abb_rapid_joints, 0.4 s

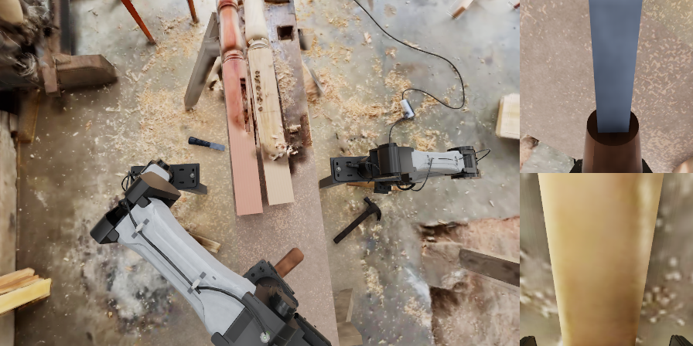R joints -90 198 90 15 0 7, -1 -554 54, 0 5 -100, -99 13 1, 78. L joints -132 118 124 -91 -2 100, -262 8 704, -3 -8 -100, 79 61 -8, 29. Camera -109 23 1257, 15 -1 -99, -4 -100 0
T_ROB_R: MoveAbsJ [-90.2,197.6,90.0,14.7,0.4,7.1], vmax, fine, tool0;
T_ROB_R: g_MoveTo 77.7;
T_ROB_L: MoveAbsJ [-131.9,117.9,123.6,-91.1,-1.9,100.4], vmax, fine, tool0;
T_ROB_L: g_MoveTo 29.2;

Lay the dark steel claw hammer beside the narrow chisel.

T_ROB_R: MoveAbsJ [-101.7,189.3,78.8,20.0,0.2,-17.9], vmax, fine, tool0;
T_ROB_R: g_MoveTo 78.0;
T_ROB_L: MoveAbsJ [-139.1,128.0,136.4,-91.4,-7.3,110.3], vmax, fine, tool0;
T_ROB_L: g_MoveTo 0.0;
